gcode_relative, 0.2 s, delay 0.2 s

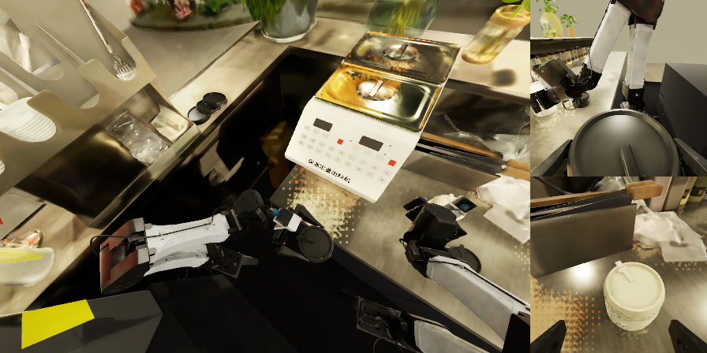R 364 -388 100, 73 -54 -42, -61 -79 -2, 94. L 135 -17 243, -20 -98 -1, -98 20 2, 90. Camera 68 12 728, 39 27 -88, 31 -94 -15

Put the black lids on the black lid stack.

T1 G91 G1 X-16.7 Y40.2 Z13.2 A0.1 B-0.4 C11.6 S94.6
T2 G91 G1 X0.0 Y0.0 Z0.0 A0.0 B0.0 C0.0 S85.6
